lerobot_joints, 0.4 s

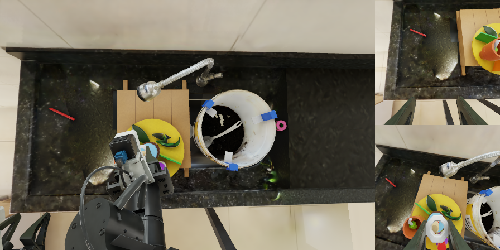R joints 40 111 110 -47 18 20, 432 62 310, 68 17 -71, 23 -97 -1, 30. L joints 23 68 62 -52 13 20, 289 309 262, 57 -1 -82, -1 -100 0, 60. Camera 459 -10 692, 8 -7 -99, -1 -100 6
{"right_j1.pos": 39.8, "right_j2.pos": 111.3, "right_j3.pos": 110.3, "right_j4.pos": -47.1, "right_j5.pos": 18.0, "right_j6.pos": 19.9, "right_grip.pos": 33, "left_j1.pos": 22.7, "left_j2.pos": 67.8, "left_j3.pos": 61.9, "left_j4.pos": -51.8, "left_j5.pos": 13.2, "left_j6.pos": 19.7, "left_grip.pos": 65}

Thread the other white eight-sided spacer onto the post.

{"right_j1.pos": 40.2, "right_j2.pos": 110.3, "right_j3.pos": 108.6, "right_j4.pos": -46.4, "right_j5.pos": 18.2, "right_j6.pos": 19.3, "right_grip.pos": 0, "left_j1.pos": 22.7, "left_j2.pos": 67.8, "left_j3.pos": 61.9, "left_j4.pos": -51.8, "left_j5.pos": 13.2, "left_j6.pos": 19.7, "left_grip.pos": 65}
